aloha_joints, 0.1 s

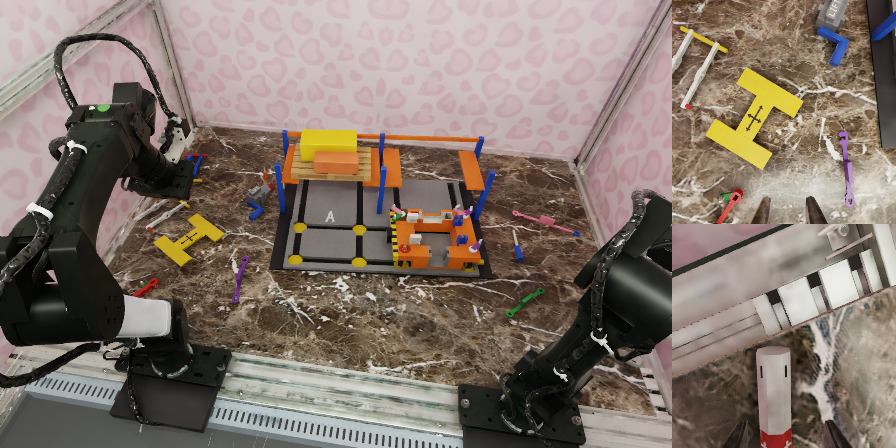R joints -45 84 45 -44 14 67, 140 -502 43, -12 -23 -96, -92 39 2, 42. L joints 15 60 64 -66 7 13, 240 342 208, 42 -1 -91, -1 -100 1, 20. Camera -278 -32 746, 67 10 -74, 15 -99 0
[0.255, 1.050, 1.119, -1.160, 0.120, 0.223, 0.20, -0.790, 1.464, 0.779, -0.774, 0.237, 1.168, 0.43]

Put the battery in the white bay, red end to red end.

[0.255, 1.050, 1.119, -1.160, 0.120, 0.223, 0.19, -0.797, 1.488, 0.765, -0.715, 0.226, 1.143, 0.44]
